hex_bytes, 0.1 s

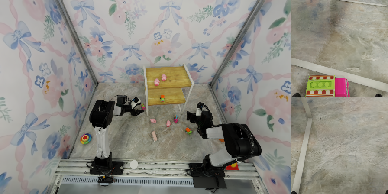R 369 807 498, -2 45 89, 100 3 1, 93. L -43 833 563, 87 37 31, 34 -2 -94, 77. Camera 869, 0 78 63, 100 1 0

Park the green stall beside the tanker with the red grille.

8008008008008008000007D77F883E8068067FF288
